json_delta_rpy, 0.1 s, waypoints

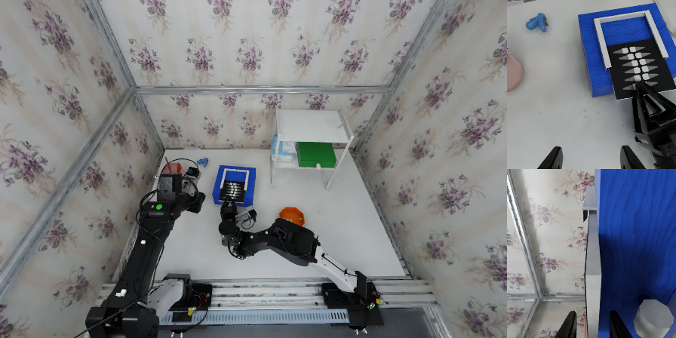R 351 153 92, 100 6 0, 0 1 -100, 27. L 297 261 213, 66 -20 -72, -30 -96 0, 45. Camera -119 65 882, 63 -2 -77, -1 -100 1

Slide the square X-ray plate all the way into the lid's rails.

{"right": {"position": {"x": -20.0, "y": 0.3, "z": 0.0}, "rotation": {"roll": -0.3, "pitch": -0.2, "yaw": -0.5}, "grip": 0.28}, "left": {"position": {"x": -1.0, "y": -70.0, "z": -50.0}, "rotation": {"roll": 6.4, "pitch": 22.4, "yaw": 7.5}, "grip": 0.34}}
